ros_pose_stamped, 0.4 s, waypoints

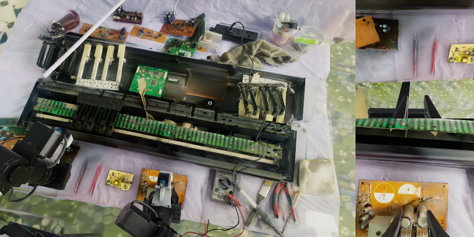R 234 -19 51, 74 5 -67, 10 -99 3, 34. L 196 265 123, 12 1 -99, 3 -100 0, 23. Camera 136 -75 828, 39 10 -92, 24 -97 0
right_pose: {position: {x: 0.2340, y: -0.0189, z: 0.0508}, orientation: {x: -0.913, y: -0.051, z: -0.404, w: 0.006}}
right_gripper: {position: 0.0335}
left_pose: {position: {x: 0.1963, y: 0.2652, z: 0.1228}, orientation: {x: -0.998, y: -0.013, z: -0.061, w: 0.003}}
left_gripper: {position: 0.0232}

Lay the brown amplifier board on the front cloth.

right_pose: {position: {x: 0.2344, y: -0.0218, z: 0.0488}, orientation: {x: -0.912, y: -0.046, z: -0.407, w: 0.003}}
right_gripper: {position: 0.0000}
left_pose: {position: {x: 0.1961, y: 0.2652, z: 0.1227}, orientation: {x: -0.998, y: -0.013, z: -0.061, w: 0.003}}
left_gripper: {position: 0.0235}
